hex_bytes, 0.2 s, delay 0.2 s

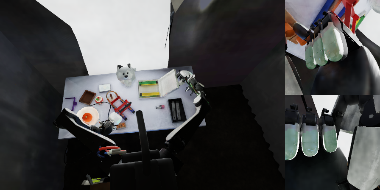R 267 1178 773, -89 46 0, 0 1 -100, 20, tips 30 89 68, 35 45 74, 15 70 -3, 30 67 -19, 44 66 -31. L -224 1245 406, -3 100 -6, 45 7 89, 14, tips 9 -93 84, 7 -53 87, 16 -80 19, 36 -79 13, 54 -79 7. Camera 1281, -1 88 48, 100 1 0

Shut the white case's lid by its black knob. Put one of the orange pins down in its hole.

7CB8008097F17F77EDFFF8008008008008008008008008008008008008008008008037EA70580B7FF801FFF800800800800800800800800800800800800800800800
